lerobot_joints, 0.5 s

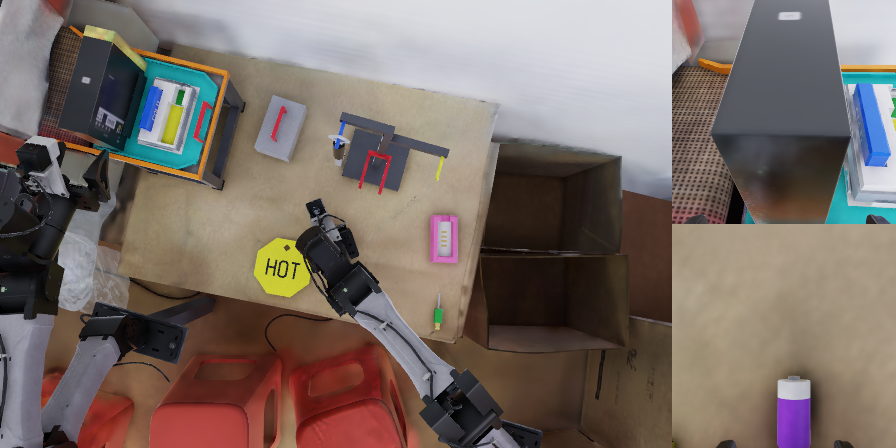R joints 58 134 104 -30 11 18, 322 65 32, 40 32 -86, 60 -80 -1, 43. L joints 20 55 44 -12 12 7, 331 485 259, 91 11 -39, 10 -99 -4, 69. Camera 290 26 1010, 6 2 -100, 28 -96 0
{"right_j1.pos": 58.3, "right_j2.pos": 133.9, "right_j3.pos": 103.8, "right_j4.pos": -29.6, "right_j5.pos": 10.6, "right_j6.pos": 18.0, "right_grip.pos": 47, "left_j1.pos": 19.6, "left_j2.pos": 54.6, "left_j3.pos": 44.3, "left_j4.pos": -12.5, "left_j5.pos": 12.2, "left_j6.pos": 7.3, "left_grip.pos": 75}

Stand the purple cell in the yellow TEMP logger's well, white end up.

{"right_j1.pos": 57.9, "right_j2.pos": 136.7, "right_j3.pos": 105.3, "right_j4.pos": -29.3, "right_j5.pos": 10.8, "right_j6.pos": 18.3, "right_grip.pos": 45, "left_j1.pos": 19.6, "left_j2.pos": 54.6, "left_j3.pos": 44.3, "left_j4.pos": -12.5, "left_j5.pos": 12.2, "left_j6.pos": 7.3, "left_grip.pos": 76}
